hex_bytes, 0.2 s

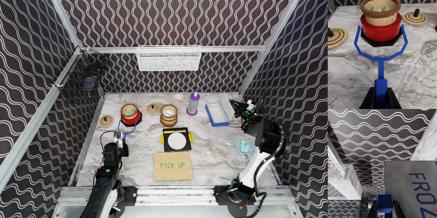R 439 725 628, -43 4 90, 6 100 -2, 18. L -249 790 382, 1 49 87, 100 1 -1, 16. Camera 879, -1 78 62, 100 1 0

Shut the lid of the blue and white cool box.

7507FA84675B800668DD4800800800800800800FFF
